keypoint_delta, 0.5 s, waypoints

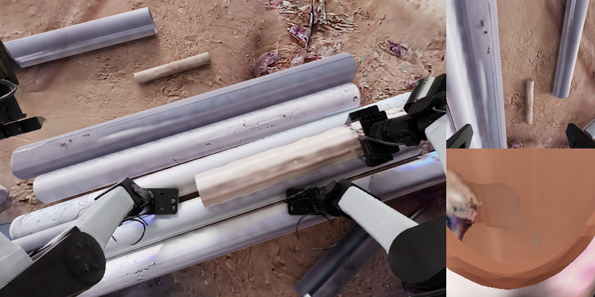R 355 577 123, -5 100 8, 29 9 -95, 94. L -358 359 161, -19 93 32, -27 -36 89, 95. Camera 707, -1 99 17, 100 1 0

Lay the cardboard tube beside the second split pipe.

R500465508507500485497499524 L500500500500500500500500500
